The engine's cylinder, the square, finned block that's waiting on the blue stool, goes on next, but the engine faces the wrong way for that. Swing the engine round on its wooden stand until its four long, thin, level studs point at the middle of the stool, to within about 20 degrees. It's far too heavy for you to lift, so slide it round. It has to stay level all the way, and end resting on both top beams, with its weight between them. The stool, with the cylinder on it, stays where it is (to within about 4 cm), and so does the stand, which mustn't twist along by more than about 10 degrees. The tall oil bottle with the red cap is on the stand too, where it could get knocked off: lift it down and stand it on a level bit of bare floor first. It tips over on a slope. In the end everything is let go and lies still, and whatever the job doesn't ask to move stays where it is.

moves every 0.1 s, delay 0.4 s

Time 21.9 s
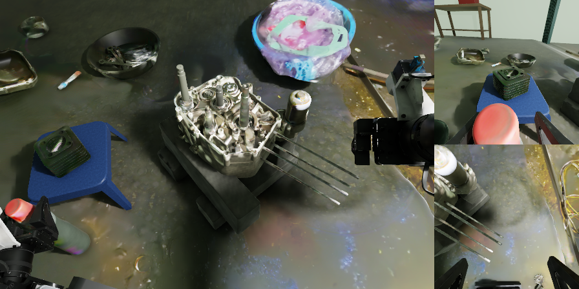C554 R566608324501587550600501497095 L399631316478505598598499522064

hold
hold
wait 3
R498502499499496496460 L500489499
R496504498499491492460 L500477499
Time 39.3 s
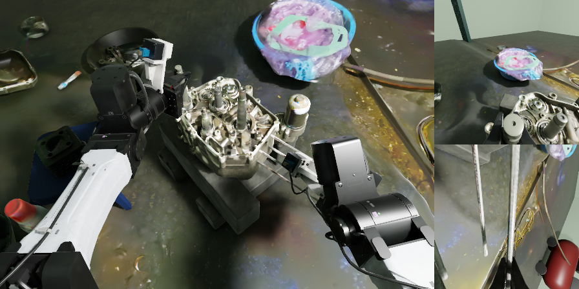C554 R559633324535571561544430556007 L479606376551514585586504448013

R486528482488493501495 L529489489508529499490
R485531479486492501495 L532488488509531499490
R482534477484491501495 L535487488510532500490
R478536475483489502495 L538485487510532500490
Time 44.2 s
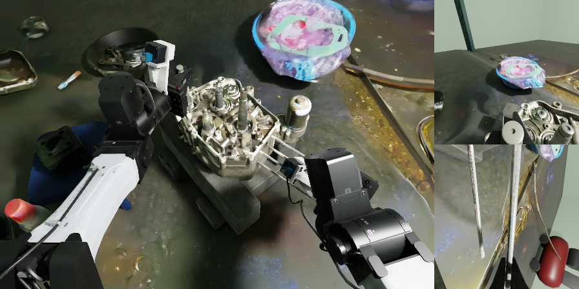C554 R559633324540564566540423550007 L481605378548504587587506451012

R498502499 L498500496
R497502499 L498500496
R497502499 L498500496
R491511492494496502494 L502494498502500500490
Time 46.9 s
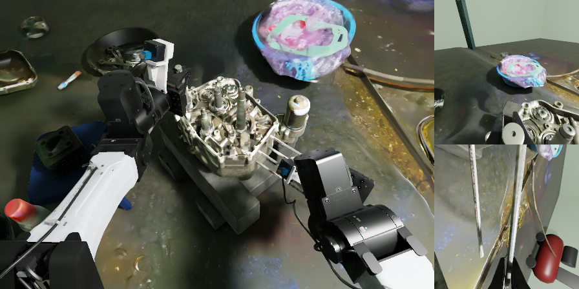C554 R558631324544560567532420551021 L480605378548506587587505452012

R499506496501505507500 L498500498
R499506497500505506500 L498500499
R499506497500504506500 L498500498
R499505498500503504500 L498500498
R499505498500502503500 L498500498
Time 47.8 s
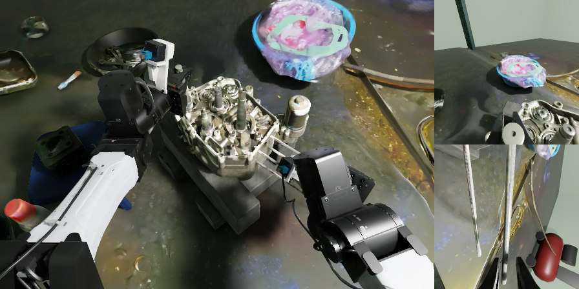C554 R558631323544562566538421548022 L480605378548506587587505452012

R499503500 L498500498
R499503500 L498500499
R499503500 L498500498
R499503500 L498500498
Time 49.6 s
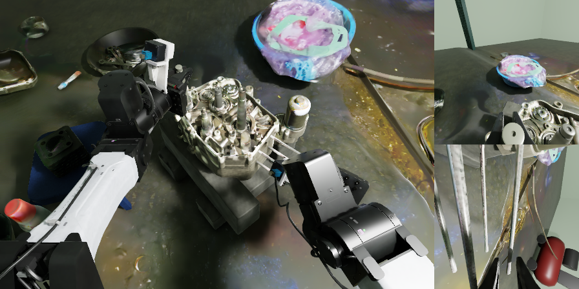C554 R553630321539565566537424553022 L480605378548506587587505452012

R510465540520491522500 L498501499
R509462543522490522500 L498500498
R511459544522489521500 L498500498
R513454546524490519500 L498500499
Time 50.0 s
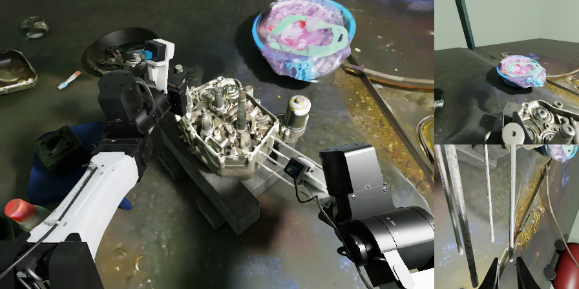C554 R557630319525574562551435557022 L480605378548506587587505452012

R518447550527492517500 L498500498
R520443546528496507500 L498501499
R522440543529500498500 L498500499
R525437541530503490500 L498500499
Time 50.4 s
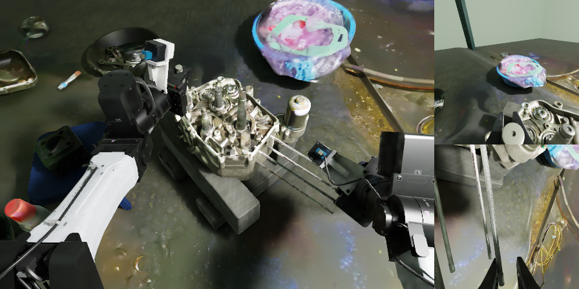C554 R558634324493579561567458561023 L480605378548506587587505452012

R526437540530505487500 L498500498
R527437540530505487500 L498500499
R527437540530505487500 L498500499
R526438540530505487500 L498500499
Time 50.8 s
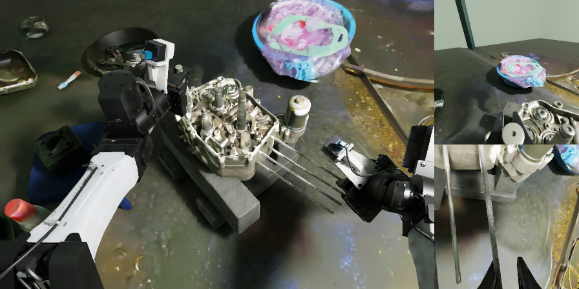C554 R557636326476577559571472565023 L480605378548506587587505452012

R526438540530505487500 L498500498
R526438540530505487500 L498500499
R526438540529505487500 L498501499
R526438540529505487500 L498500499
R526438540530505487500 L498500498
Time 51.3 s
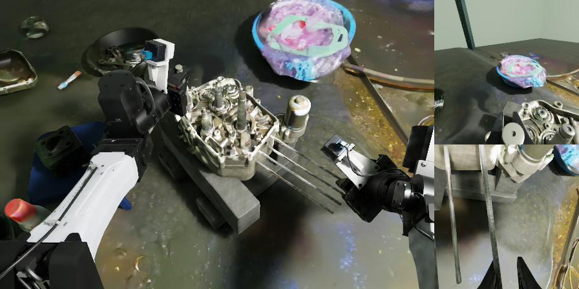C554 R557636326476577559571472565024 L480605378548506587587505452012

R526438540530505486500 L498500498
R500500500500500500500 L498500499
L498500499
R501499501 L498501498
R502499502 L498500498
R502500502 L498500499
R502500502 L498500499
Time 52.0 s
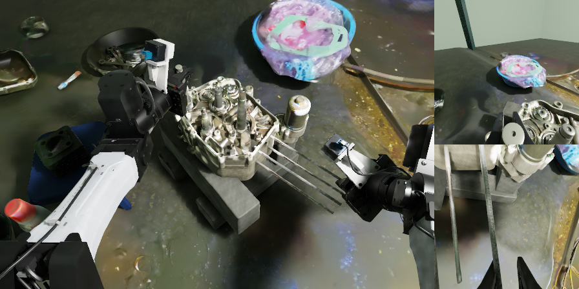C554 R557636326475577559571473565024 L480605378548506587587505452012

R502501502 L498500498
R502500502 L498500498
R502500502501501499525 L498500499
R502501502501501499525 L498500499
R502502499499501499514 L498500499
R500505496 L498500499
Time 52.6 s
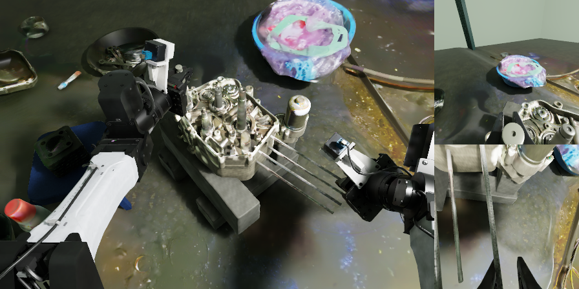C554 R556635326475577559571474565024 L480605378548506587587505452012

R500505495497500500500 L498500499
R499505495497500500500 L498500499
R499505495497500500500 L498500499
R499505495 L498500499
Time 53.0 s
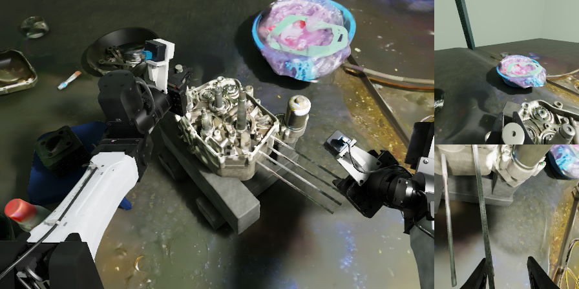C554 R557634327476575561571470564047 L480605378548506587587505452012

R499504496 L498500499
R499503497 L498500498
R499502498 L498500498
R499502499 L498501499
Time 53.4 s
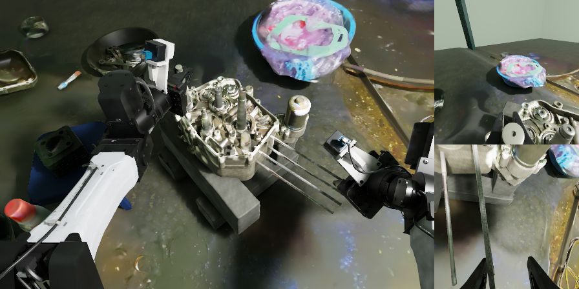C554 R557634327476576561571471564047 L480605378548506587587505452012

L498501499
L498500498
L498500499
L498500499
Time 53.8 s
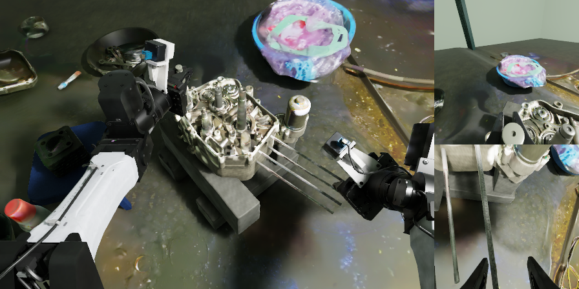C554 R557635326476577560571472564047 L480605378548506587587505452012

L498500499
L498500499
L497500499
L498500499
R502493495 L498501499
R503486489 L498500499
R504479483 L497500499
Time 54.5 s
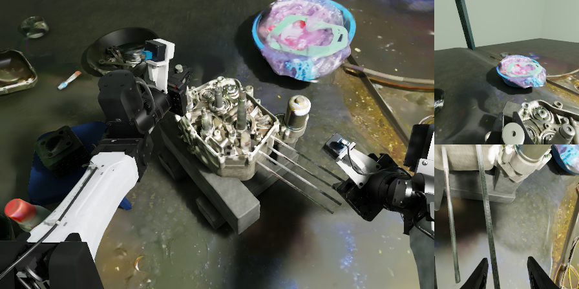C554 R557635326476577559571472564047 L480605378548506587587505452012

R503473481 L498500499
R500471481 L498500499
R498474479500497502500 L498500499
R496482485500497503500 L498500499
R494489490500497503500 L497501499
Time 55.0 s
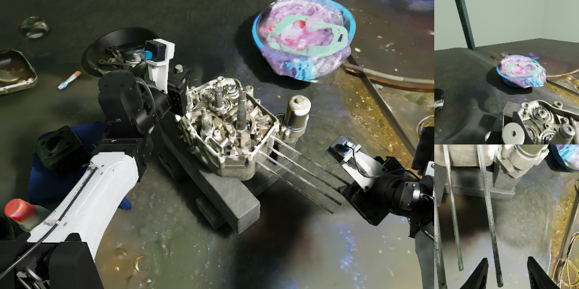C554 R560632322479577560572471563047 L480605378548506587587505452012

R492494495500497503500 L498500498
R494495498500497503500 L498501499
R495494500501498503500 L498501499
R496493500501498502500 L497501499
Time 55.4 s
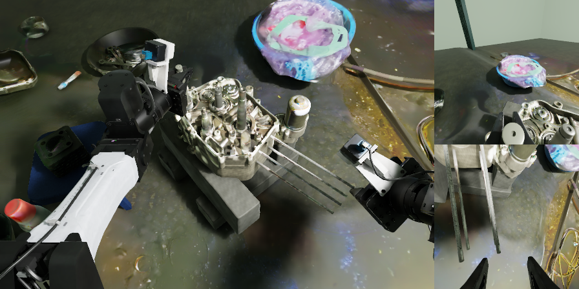C554 R561626318479577560572471563047 L480605378548506587587505452012

R497494501 L497500499
R499496501 L498500499
L498500498
L498500499
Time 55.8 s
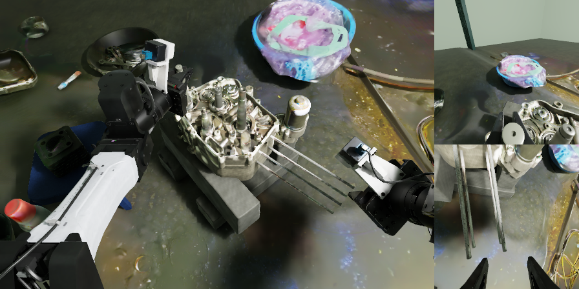C554 R560626317477577559571472564047 L480605378548506587587505452012

L498501499
L497500499
L497500499
R506495514505499504500 L497500499
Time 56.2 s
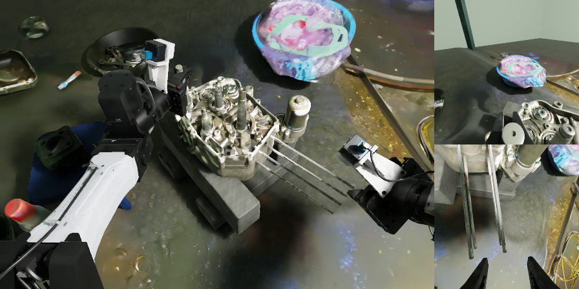C554 R559625317475577559571473565047 L480605378548506587587505452012

R512491527509498507500 L498500499
R515489535512498509500 L497501499
R515485541516496509500 L497500499
R514482543518495510500 L498501499
R514478542519495509500 L497500499
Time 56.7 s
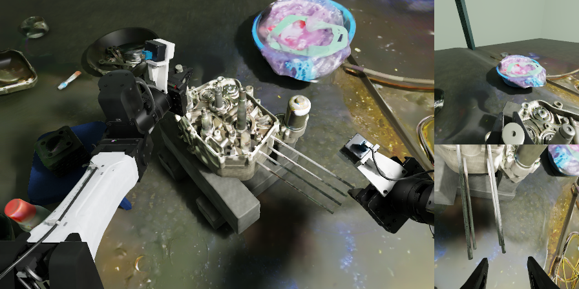C554 R561624319473575561572474564047 L480605378548506587587505452012

R513481545517495511500 L497500499
R511484546515495513500 L498501499
R509487542513496513500 L498501499
R504495541506496517500 L497500499
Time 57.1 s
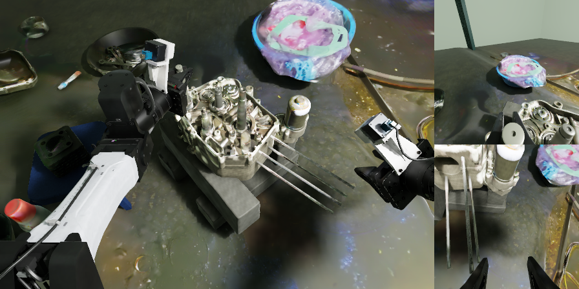C554 R566623331464564568574476563047 L480605378548506587587505452012

R499502541501496520500 L497500499
R498501531499496516500 L497501499
R494507531496496517500 L497500499
R492508532494495519500 L497500499
